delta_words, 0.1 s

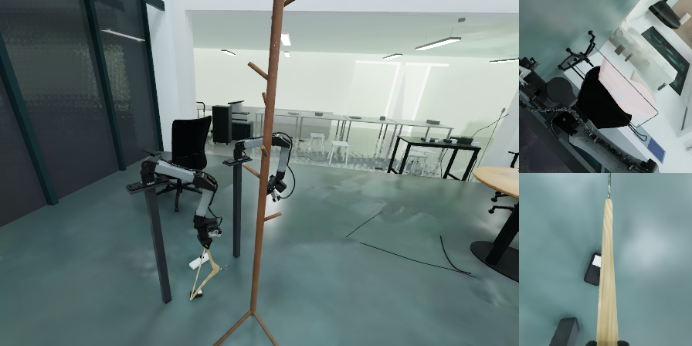R -284 998 1128, 14 98 13, 59 3 -80, 12. L 55 714 1314, -47 32 -82, 47 -70 -54, 59. Camera 1417, 2 38 92, 100 -5 0

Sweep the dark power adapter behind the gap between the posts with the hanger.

R right 1 up 1 away 13 tipaway 1 cw 1 close 12 L right 0 open 1
